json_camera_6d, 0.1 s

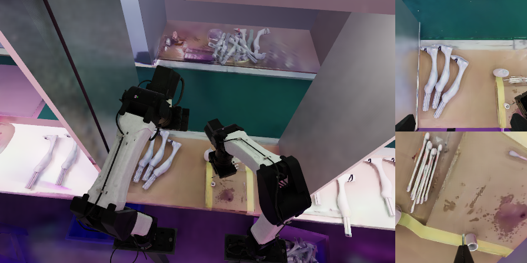R 85 157 909, -2 59 81, 36 76 -54, 1. L -94 -32 746, 2 10 99, 100 8 -3, 95. Camera 902, 3 -57 -82
{"right": {"position": [0.085, 0.157, 0.909], "rotation": [0.931, -0.285, 0.228, 0.365, 0.757, -0.543], "gripper": 0.001}, "left": {"position": [-0.094, -0.032, 0.746], "rotation": [0.083, -0.991, 0.101, 0.996, 0.080, -0.030], "gripper": 0.095}}

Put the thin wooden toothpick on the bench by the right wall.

{"right": {"position": [0.111, 0.153, 0.916], "rotation": [0.875, -0.384, 0.295, 0.484, 0.712, -0.508], "gripper": 0.000}, "left": {"position": [-0.094, -0.032, 0.746], "rotation": [0.083, -0.991, 0.101, 0.996, 0.080, -0.030], "gripper": 0.095}}
